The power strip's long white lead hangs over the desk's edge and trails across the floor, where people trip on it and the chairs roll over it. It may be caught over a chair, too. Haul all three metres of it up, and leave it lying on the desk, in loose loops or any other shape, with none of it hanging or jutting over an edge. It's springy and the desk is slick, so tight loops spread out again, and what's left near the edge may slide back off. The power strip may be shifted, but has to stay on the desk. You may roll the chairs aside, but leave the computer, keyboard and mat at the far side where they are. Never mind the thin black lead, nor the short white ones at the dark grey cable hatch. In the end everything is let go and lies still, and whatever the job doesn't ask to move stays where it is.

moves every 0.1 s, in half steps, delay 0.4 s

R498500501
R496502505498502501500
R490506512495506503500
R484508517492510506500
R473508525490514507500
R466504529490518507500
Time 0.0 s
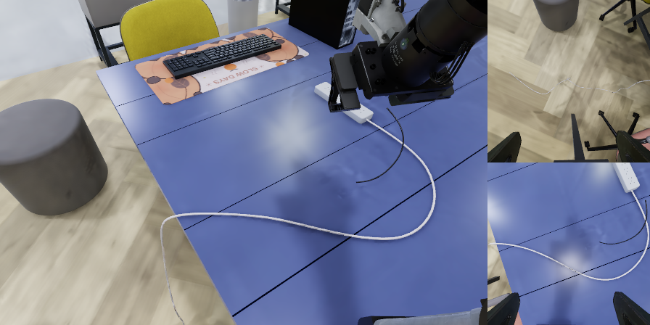C548 R546568337488588545598502521092 L330567289491588547598500519092

R458504533490522507500
R453510536488526508500
R448514538488530506500
R442520539485534506500
R433524539485538506500
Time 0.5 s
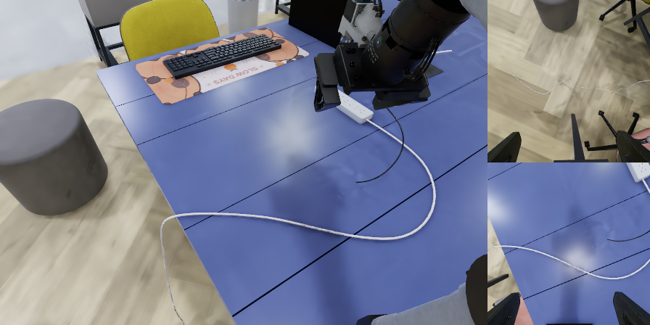C548 R541572341487592538599507515092 L330567289491588547598500519092

R425530539486542503500
R419534535485544501500
R413538532487546500500
R408544527489548497500
R403548521493548495500
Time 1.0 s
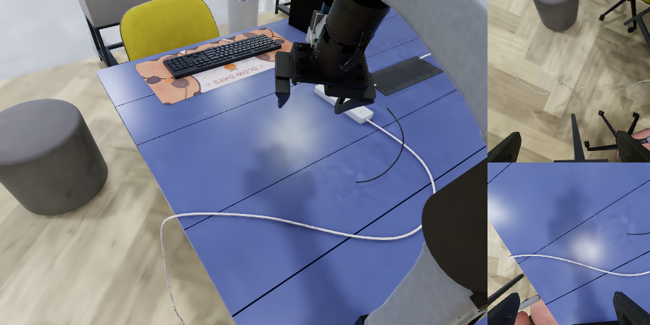C548 R528579349489595528599512498092 L330567289491588547598500519092

R399552514494548492500
R398556508495550491500
R397560502499550489500
R397564493502550487500
R400564485507548487500
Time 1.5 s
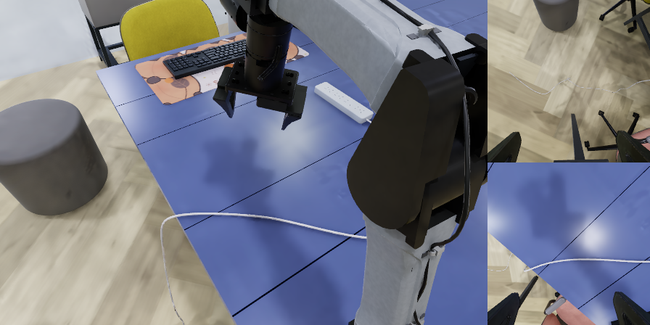C548 R508591354497598518596508474092 L330567289491588547598500519092

R404564480509546486500
R408564475511544487500
R414564473516542487500
R422562466516540487500
R428558465519538488500
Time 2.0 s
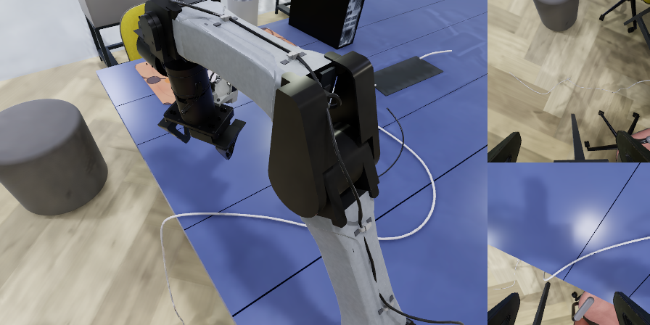C548 R485607351509599512587498452092 L330567289491588547598500519092

R435554466520534490500
R445550468520530492500
R453544470520528494500
R459536474518524495500
R466528482518520495500
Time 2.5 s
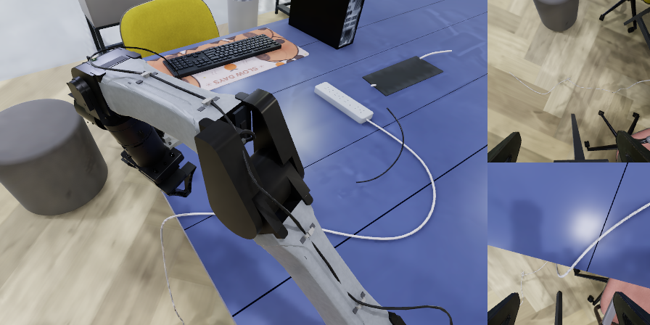C548 R467622342520597513575493434092 L330567289491588547598500519092

R475522486516514496500
R483514493512510498500
R491504500511506499500
R494504505508504498500
R494504505508502498500
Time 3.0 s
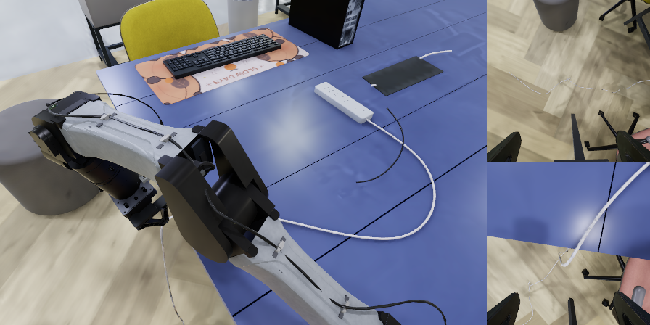C548 R459631334526595517565495425092 L330567289491588547598500519092

R494504505506500499500
R496502505506500499500
R495502503
R495502503
R495500503
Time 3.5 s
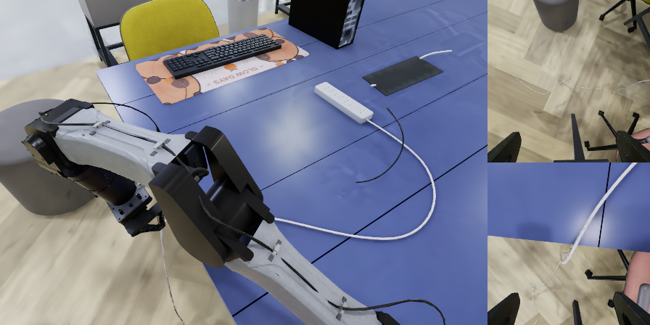C548 R458632333527594518562497422092 L330567289491588547598500519092

hold
hold
hold
hold
R508528503500500500495
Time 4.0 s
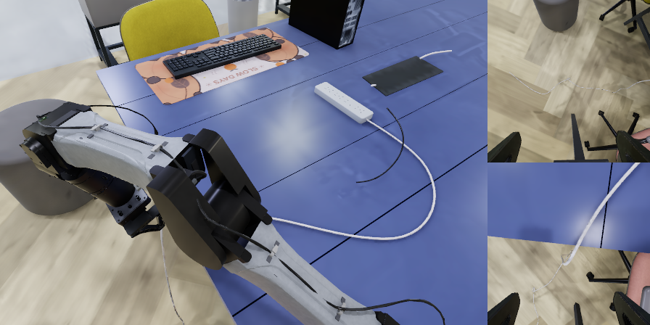C548 R457632334528594520562498422092 L330567289491588547598500519092

R514558506500502500495
R532572501497502495492
R539560507497502495492
R538552512499502498492
R539548518500502500492
R534520518498500501492
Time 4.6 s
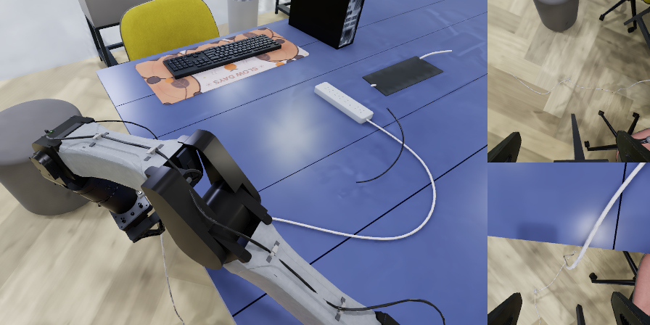C548 R457641334528594521562499422087 L330567289491588547598500519092

R527494513497500499492
R516478510500498500492
R511476508501498502492
R511476508501500502492
R513476507501500502492
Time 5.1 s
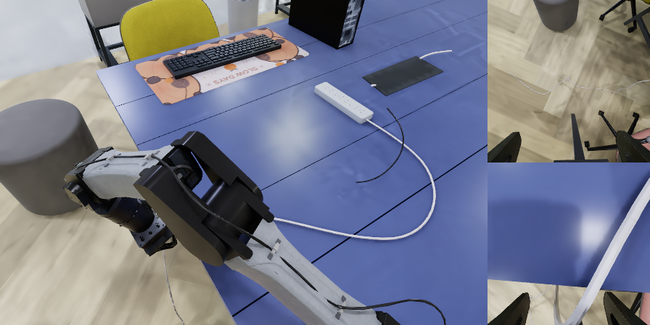C548 R461656335529593520562498421072 L330567289491588547598500519092

R509476509501500502492
R505478509501500502492
R501488506501500502492
R501496502500500500492
R502500499500500500492
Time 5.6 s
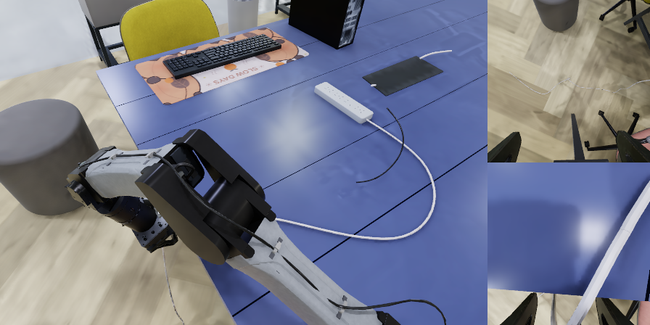C548 R462655335530593520562497422057 L330567289491588547598500519092

R502500499500500500492
R500500500500500500492
R500500500500500500492
R500500500500500500492
R500500500500500500492
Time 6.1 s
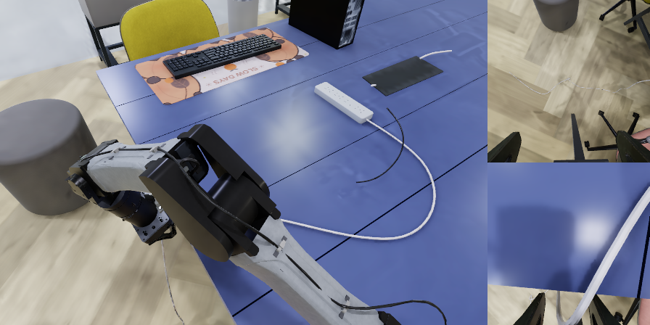C548 R462653336529594521562498422042 L330567289491588547598500519092

R500500500500500500492
R500500500500500500492
R500500500500500500492
R500500500500500500492
R500500500500500500492
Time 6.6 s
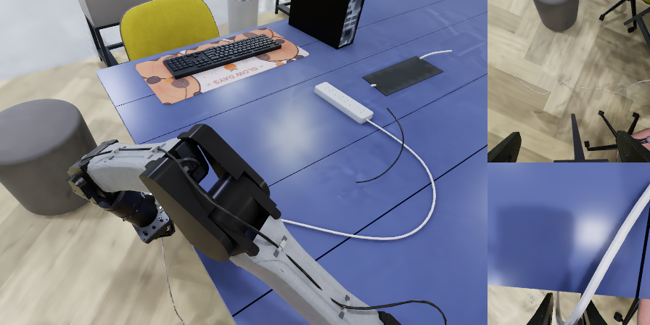C548 R462653336529594521562498422027 L330567289491588547598500519092

R500500500500500500493
R500500500500500500495
R500500500500500500495
R500500500500500500495
hold
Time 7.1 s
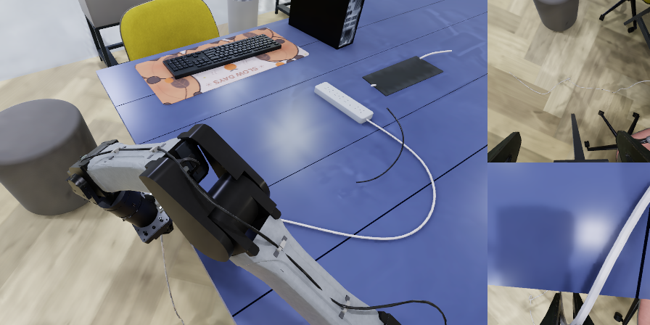C548 R462653336529594521562498422012 L330567289491588547598500519092

hold
hold
R500500500500500500506
R500460500
R500422500
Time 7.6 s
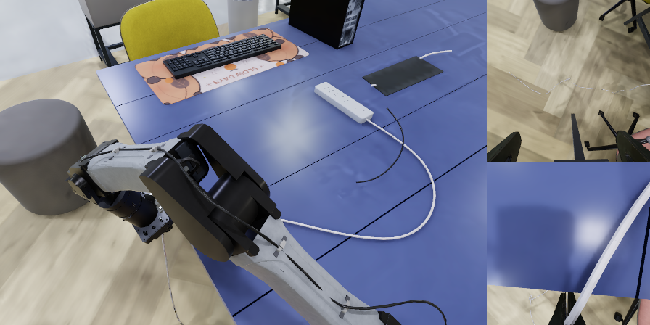C548 R462653336529594521562498422004 L330567289491588547598500519092

R501390511
R495372525506500511500
R494408523506500511500
R493452517504500507500
R496488505
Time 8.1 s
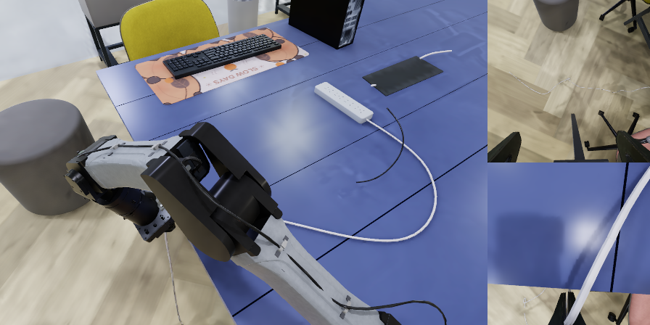C548 R465648335532593518562494422004 L330567289491588547598500519092

hold
R496502500
R496502500
R496502500
R497508499
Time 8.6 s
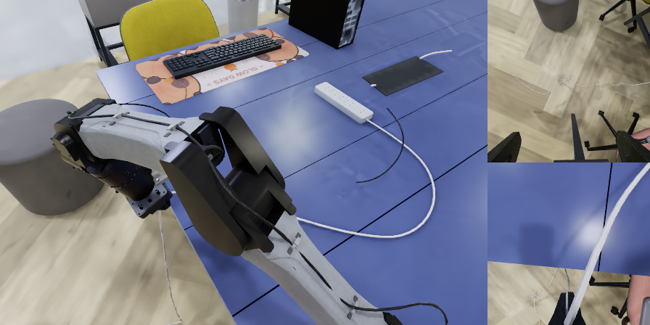C548 R464633338528594521562499421004 L330567289491588546598500519092

R499510498
R499510498
R499510498
R501512497
R501512497
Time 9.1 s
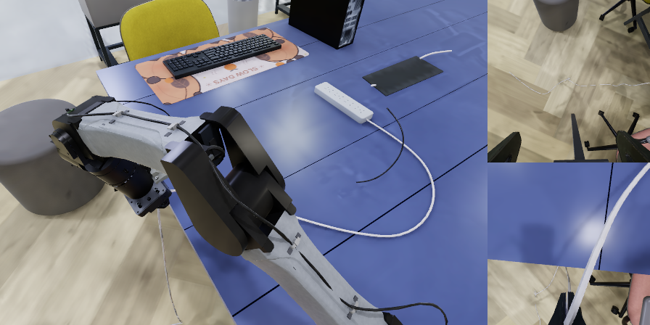C548 R464632338527594521562500421004 L330567289491588546598500519092

R501510497
R501506497
hold
R523500518501498502500
R546498537504498503500
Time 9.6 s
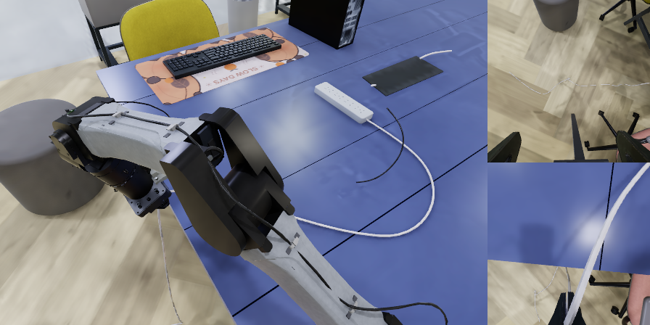C548 R464633338528594521562499421004 L330567289491588546598500519092

R568492548504498503500
R576466560508498507500
R572450564512494510500
R572452560513492507500
R582460563511494503500
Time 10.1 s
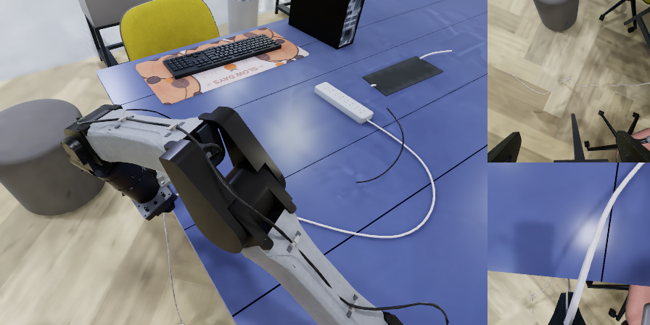C548 R468638340529594519562496422004 L330567289491588546598500519092

R587470563512494501500
R583472560512494501500
R585468560512494501500
R586466561512494501500
R582466559512494501500
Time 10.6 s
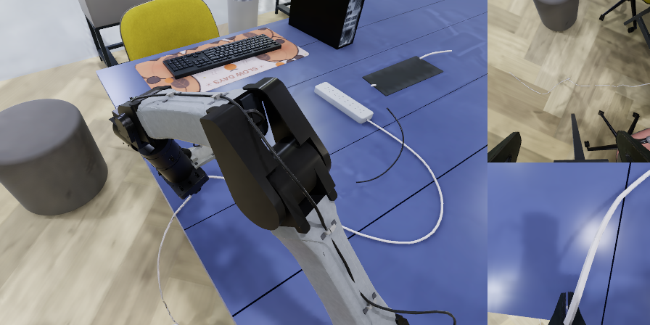C548 R480636351523595522564503423004 L330567289491588546598500519092

R580468555510492502500
R581470557510492502500
R580470555511494503500
R577470553511492503500
R575468549509492504500
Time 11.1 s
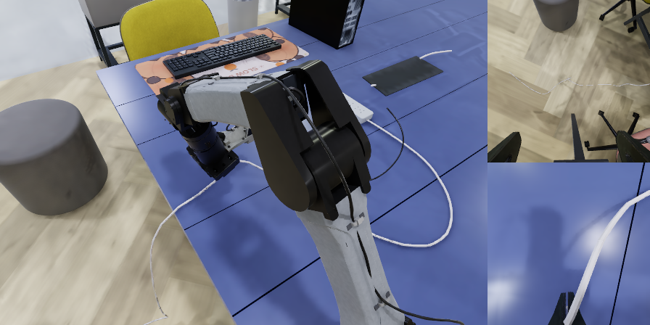C548 R494635363520594526565507425004 L330567289491588546598500519092

R573468550509492504500
R574468552510492506500
R570468552510492506500
R571468549512492505500
R572466555512492505500
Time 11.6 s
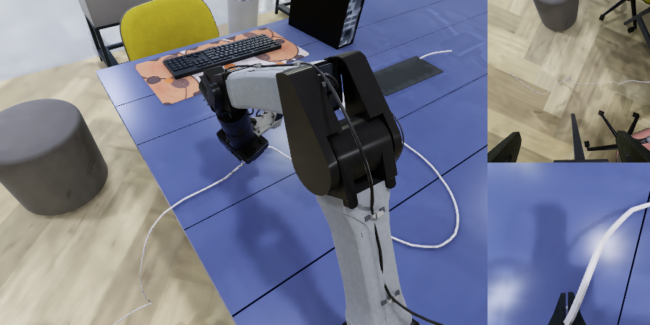C548 R509635375518594530567511426004 L330567289491588546598500519092

R570468556512492505500
R564466559513492507500
R566468567514492506500
R569476568512492505500
R566488563510492506500
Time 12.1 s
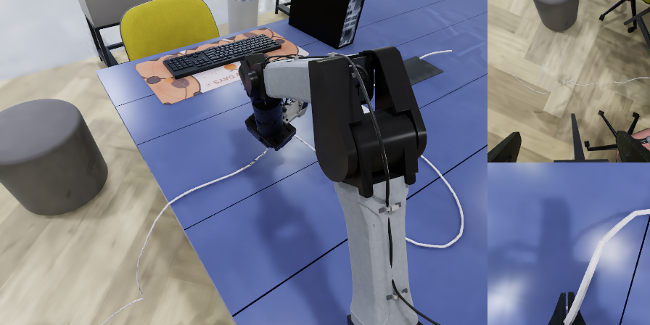C548 R524634385515593533568514428004 L330567289491588546598500519092

R568494557508492507500
R572492557510492506500
R572488557512492505500
R574488556512492505500
R573488554512492505500
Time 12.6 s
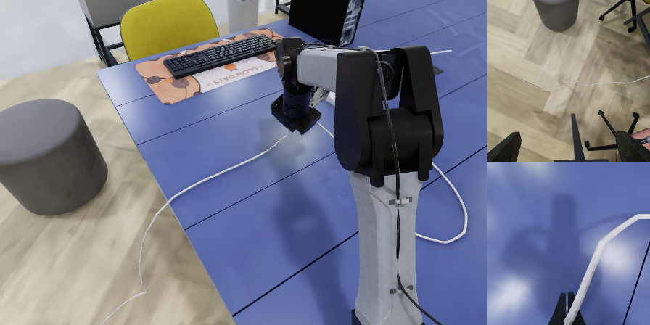C548 R537631396510592538569521431004 L330567289491588546598500519092

R579488552512492505500
R583488547512494501500
R581492543512494498500
R579492540512494494500
R589490537514496488500
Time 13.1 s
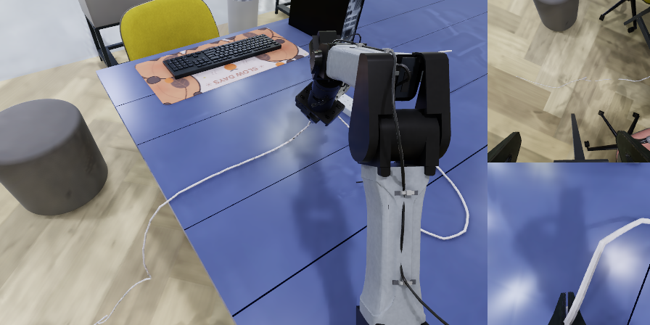C548 R552631405506591541570526433004 L330567289491588546598500519092

R594488537517498485500
R592490533517498485500
R594492530516500483500
R604492527515502481500
R604490523514502479500
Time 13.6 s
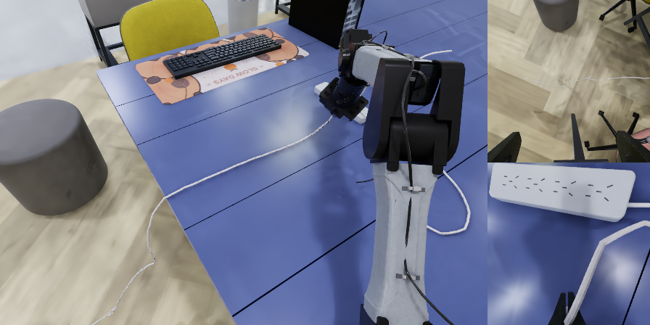C548 R568632412508588546572527436004 L330567289491588546598500519092

R602492519514502479500
R604492518516502478500
R608492514513504477500
R609498506511504478500
R606502508511502478500
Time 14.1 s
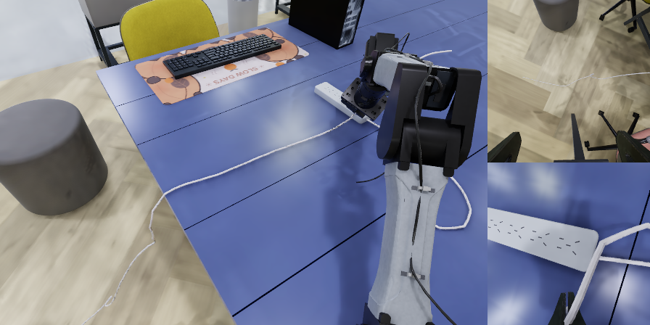C548 R584633416515583553574526438004 L330567289491588546598500519092

R604498509512502480500
R607498506511502478500
R606496508512502480500
R599496509512502480500
R604496509512502480500
